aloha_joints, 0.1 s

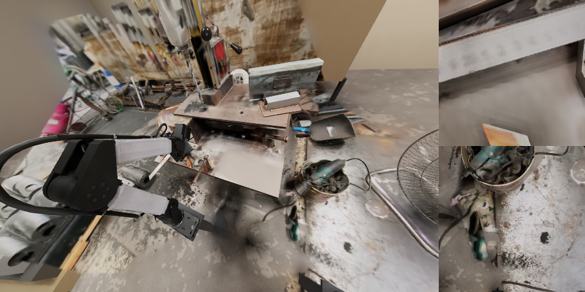R joints -13 78 99 -85 -5 -12, 277 -357 300, 46 -1 -89, 1 -100 1, 92. L joints 12 85 38 -17 -33 -48, 272 466 44, 23 62 -75, 93 -37 -1, 59. Camera 53 3 549, 49 41 -77, 42 -88 -21
[0.211, 1.488, 0.661, -0.303, -0.582, -0.835, 0.64, -0.227, 1.365, 1.733, -1.479, -0.086, -0.211, 1.00]

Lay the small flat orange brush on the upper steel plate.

[0.244, 1.546, 0.653, -0.236, -0.555, -0.805, 0.64, -0.227, 1.365, 1.733, -1.479, -0.086, -0.211, 1.00]
